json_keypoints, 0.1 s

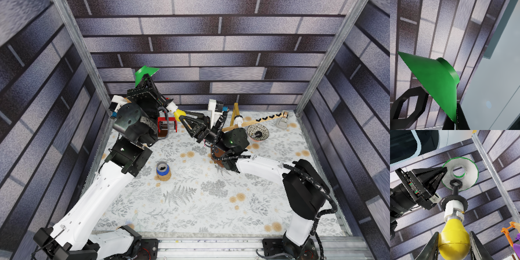R 329 97 410, 26 83 50, 91 -5 -40, 38. L 360 199 541, 96 9 27, -29 28 92, 3. Camera -120 59 893, 63 0 -78, 0 -100 0
{"right": {"points": [297.5, -1.7, 350.4, 302.6, 98.8, 421.9, 355.3, 96.0, 398.7]}, "left": {"points": [244.7, 189.0, 508.3, 356.3, 202.5, 551.6, 363.0, 196.0, 530.4]}}

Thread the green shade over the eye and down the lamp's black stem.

{"right": {"points": [297.5, -1.7, 350.4, 319.8, 97.9, 414.3, 338.1, 96.9, 406.3]}, "left": {"points": [237.4, 192.2, 514.1, 347.9, 207.7, 559.3, 354.3, 201.5, 541.4]}}
